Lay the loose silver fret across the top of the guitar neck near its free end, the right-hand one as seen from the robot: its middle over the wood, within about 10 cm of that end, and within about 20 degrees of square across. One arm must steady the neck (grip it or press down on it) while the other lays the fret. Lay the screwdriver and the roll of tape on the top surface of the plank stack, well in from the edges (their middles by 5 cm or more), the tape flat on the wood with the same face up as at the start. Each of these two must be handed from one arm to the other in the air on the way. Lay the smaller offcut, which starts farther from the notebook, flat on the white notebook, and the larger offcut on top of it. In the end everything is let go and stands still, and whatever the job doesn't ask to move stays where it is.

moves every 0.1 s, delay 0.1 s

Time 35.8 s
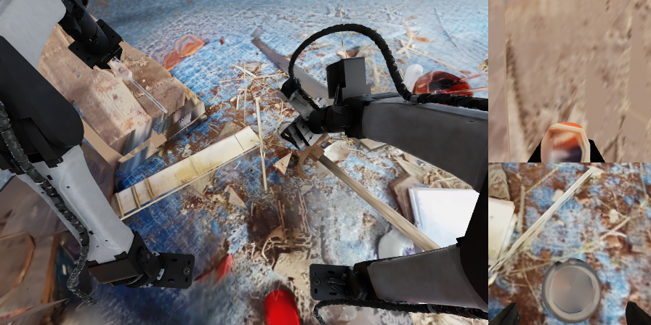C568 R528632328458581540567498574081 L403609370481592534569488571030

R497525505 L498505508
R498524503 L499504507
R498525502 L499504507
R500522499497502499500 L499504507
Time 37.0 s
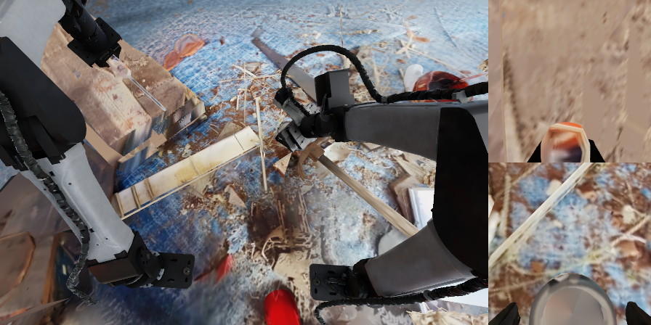C568 R526640330459582540568499573081 L402610372481592535569488571030

L501504501
L500503501
L500504500
L500503500
R500500500500500500460 L500502500499500500523
R500500500500500500460 L500500499499500500523
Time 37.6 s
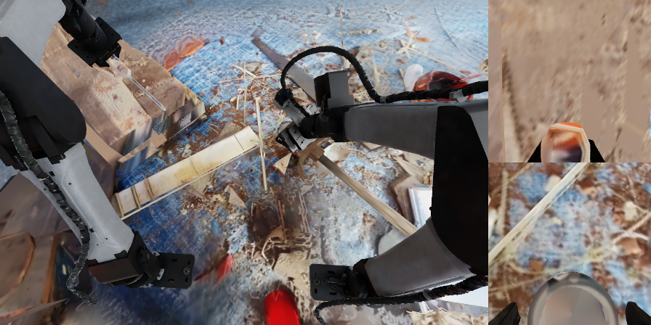C568 R526641330459582540568499573061 L402609373482591537570486570045

R500500500500500500460 L500501497499499500514
R500500500500500500460 L500502494
R500500500500500500460 L501495493
R500500500500500500460 L502487491
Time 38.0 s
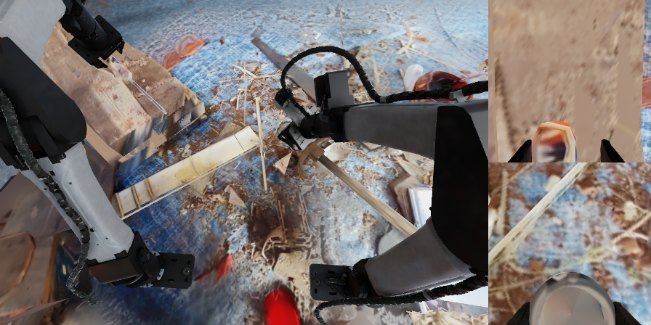C568 R526641330459582540568499573061 L402609374482591537570485570052

L503475488
L504464486
L504461487
L505467487
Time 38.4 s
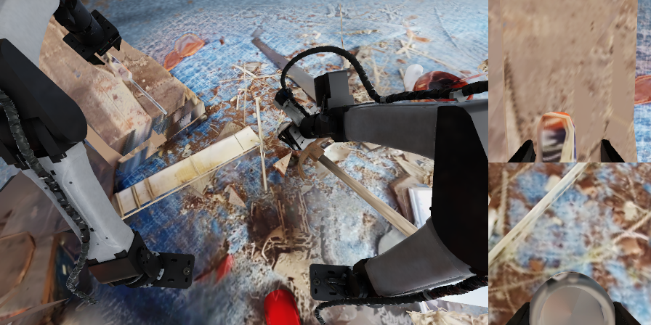C568 R526641330459582540568499573061 L403603373482591537570485570052

L505480487497499500500
L505488488496500500500
L504493490497500500500
L504494491
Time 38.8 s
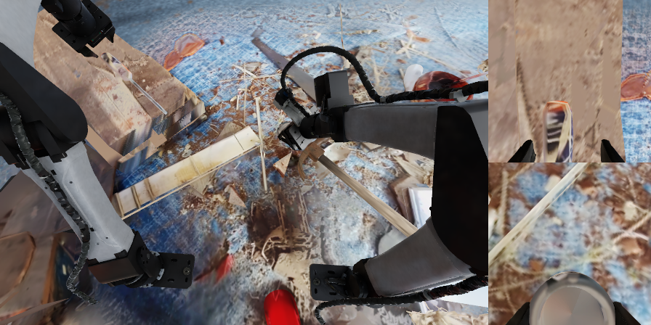C568 R526641330459582540568499573060 L403599372482592536570486570052

L503493492
L503493493
L503492494
L502492496
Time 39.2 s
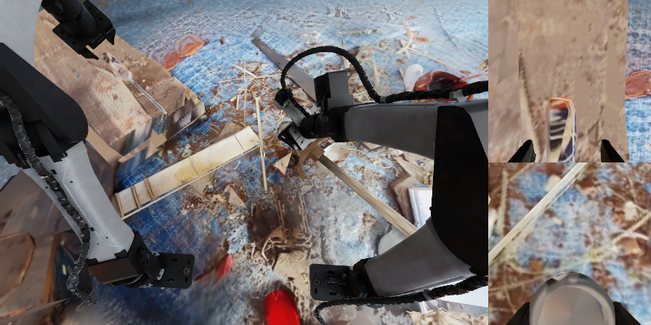C568 R526641330459582540568499573060 L403600370482593533569488571052

L501491497
L500491499
L499490499
L499491500
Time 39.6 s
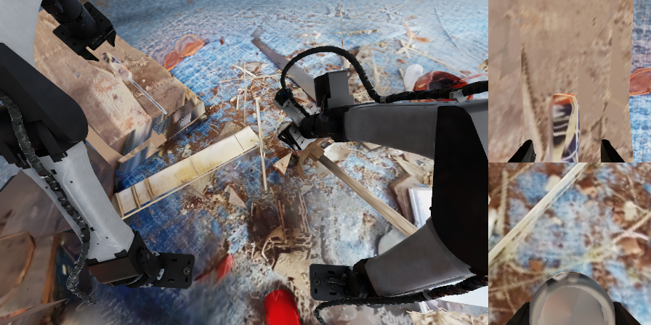C568 R526641330459582540568499573060 L403600370483593533569488571052

L499491499
L499492500
L499495500
hold
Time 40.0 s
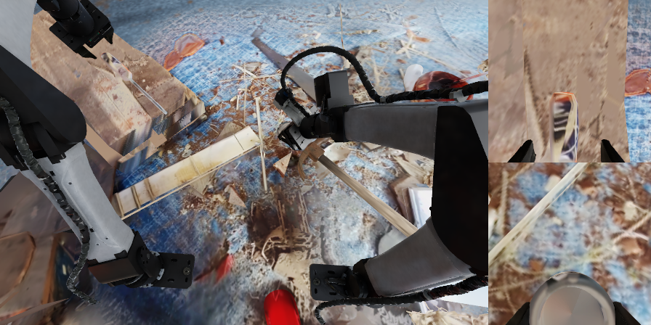C568 R526641330459582540568499573060 L403597370482592535569487571052

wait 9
R500494500 L510498497501503495500
R500489500 L520495494502506491500
R500478501 L544490485505512480500
R499467501 L564484479508518472500
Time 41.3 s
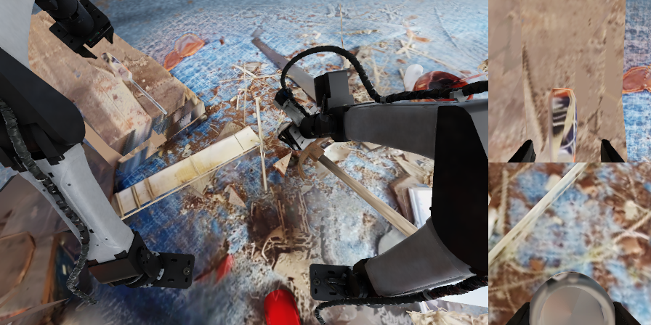C568 R526640329459583538568500573060 L406597368488593535570483569052

R498451503 L581479476512523464500
R495438505503500501490 L590477479515527460500
R492434506503494501490 L594481479515529458500
R490436503501488500490 L596486479515529457500
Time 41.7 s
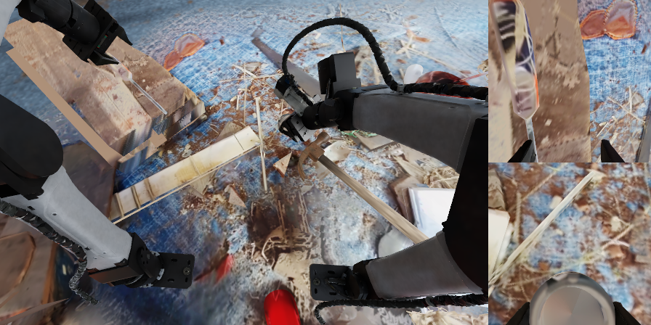C568 R525624333459582540568498574060 L432592357531585543570449550052

R487441499500482500490 L597488478515530456500
R484444495498478500490 L597487477516530455500
R481450492497476501490 L595485477518529454500
R480456492496476501490 L593483475518528454500
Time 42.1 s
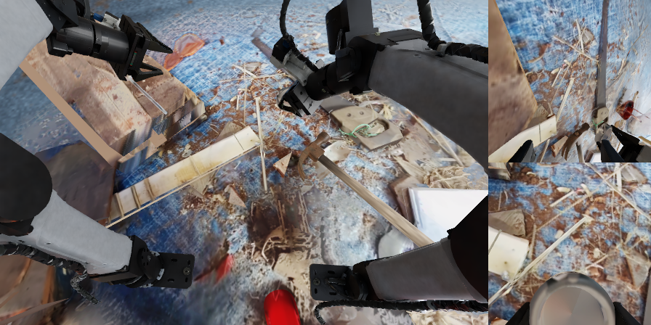C568 R522606337454581537556495582060 L457594350566564538557424531052

R481467489495478501490 L590482474518527454500
R483471487494479501490 L586480475519527455500
R485475487495482501490 L573478478518524459500
R487477488496484501490 L562476480518522463500
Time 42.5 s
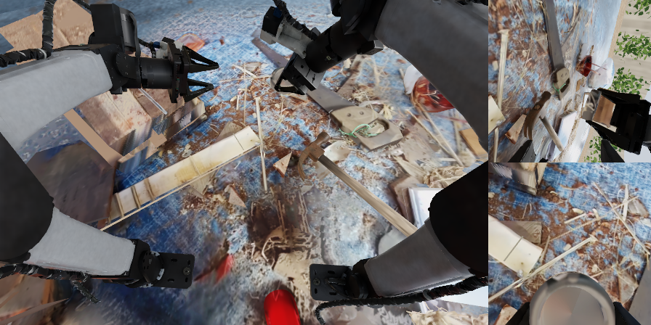C568 R518595339449582527541495591060 L484596342592531526528405514052

R489483487496487501490 L549476483517519469500
R490487488496490502490 L540484482513517474500
R492492489497492502490 L529492482509515481500
R494495491497494502490 L520494482507512487500
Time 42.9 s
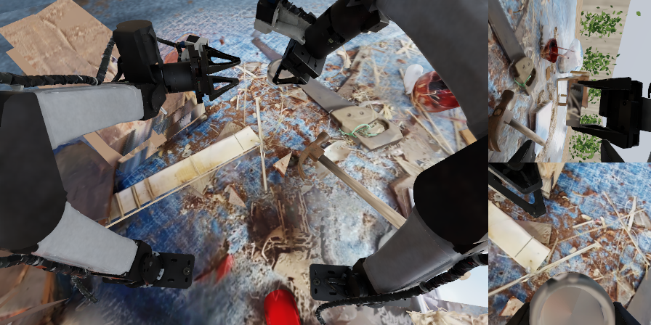C568 R517591338448583520533497594060 L496592341598505518505400502052

R494496493498496503490 L510493485506509492500
R494496495499496503490 L502494489506506496500
R494495495500497503490 L500501490503505498500
R494495496500497503490 L500506491501504499500
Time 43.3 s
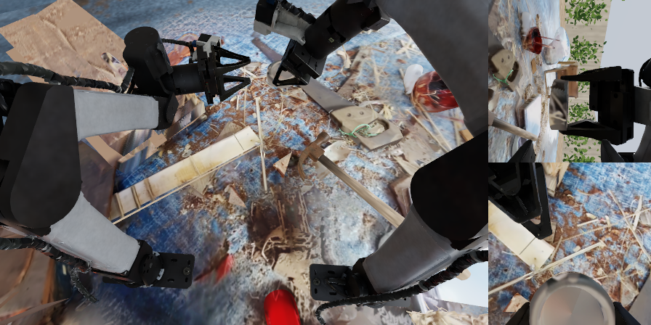C568 R517591337448583519532499595060 L498588340599500515500400497052

R495496497500497503490 L500508491501504499500
R496496498 L500508493500503500500
R498497499 L500508496
L500504498
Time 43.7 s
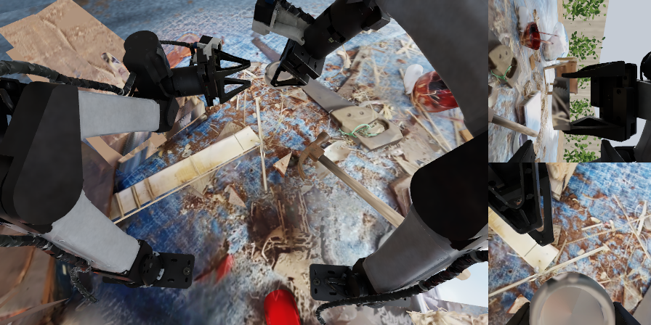C568 R515591336445582517530500595060 L499589338599499511499400497052

L500503499
L500503500
L500502501
hold
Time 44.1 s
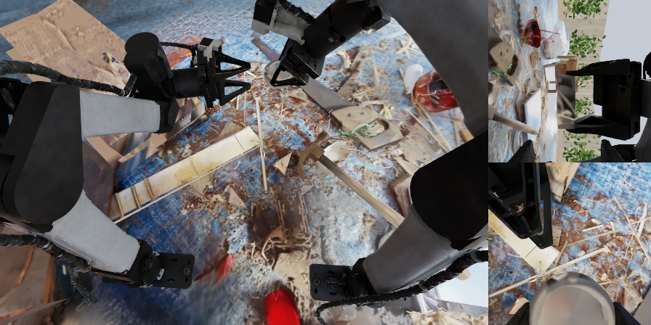C568 R515591336445582517529500596060 L499590338599499511500400497052

hold
hold
L509500502
L518500503
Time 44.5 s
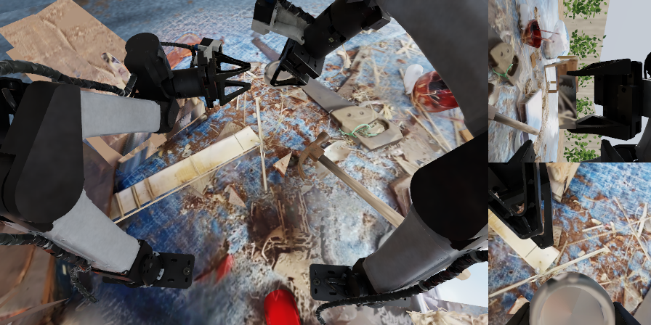C568 R515591336445582517529500596060 L499590338599499511500400496052

L528500505
L536497507
L532494510
L525492512501497499500
